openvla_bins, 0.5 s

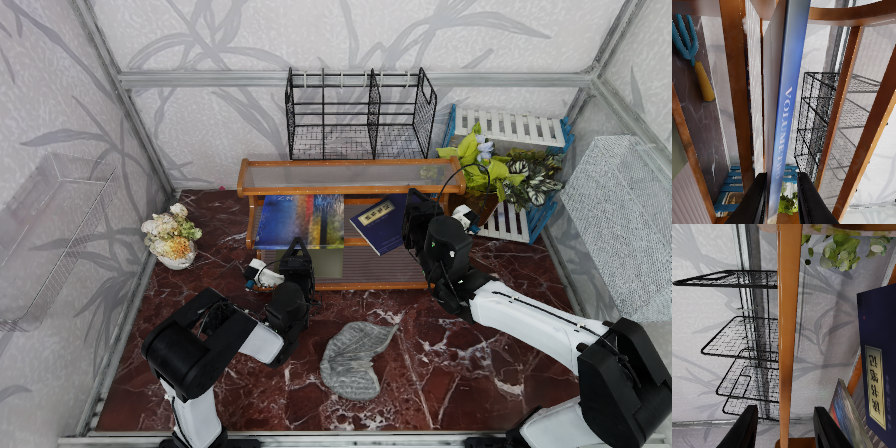R 160 -49 810, -14 -72 68, 1 68 73, 41. L -84 49 874, -1 -82 58, -4 -58 -82, 24. Camera 885, 0 -64 -77

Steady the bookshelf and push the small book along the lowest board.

128 128 128 128 128 128 110 128 128 125 127 128 127 152
